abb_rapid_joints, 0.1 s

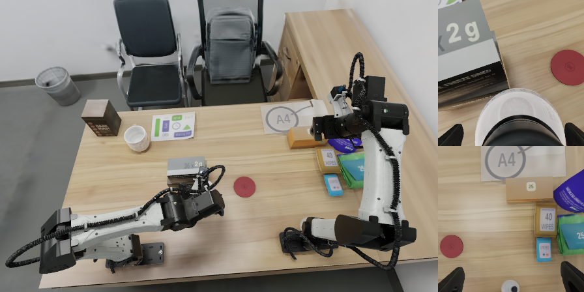R joints -13 77 98 -84 -7 -11, 274 -353 317, 47 1 -88, 0 -100 -2, 94. L joints -75 75 52 -41 -34 -47, 167 54 149, 63 -19 -75, -33 -94 -4, 94. Camera -110 4 919, 51 -2 -86, -8 -100 -2
T_ROB_R: MoveAbsJ [-13.3,76.8,98.3,-84.3,-6.8,-11.0], vmax, fine, tool0;
T_ROB_R: g_MoveTo 94.0;
T_ROB_L: MoveAbsJ [-74.9,75.0,51.6,-41.5,-33.9,-47.0], vmax, fine, tool0;
T_ROB_L: g_MoveTo 94.0;

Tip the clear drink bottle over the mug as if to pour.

T_ROB_L: MoveAbsJ [-74.7,75.2,51.9,-40.4,-32.9,-46.6], vmax, fine, tool0;
